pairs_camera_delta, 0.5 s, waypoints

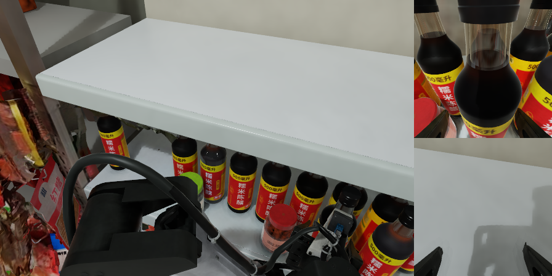R 375 -56 408, 14 -14 98, 99 9 -13, 92. L 238 193 555, 54 -36 76, 83 38 -42, 75. Camera 638, 0 -77 -64

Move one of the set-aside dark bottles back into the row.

R: position x=+0 y=+0 z=+0 rotation rx=+0.1 ry=+0.0 rz=-0.1 | L: position x=+16 y=-4 z=+13 rotation rx=-0.5 ry=+1.3 rz=+1.0 grip=-41
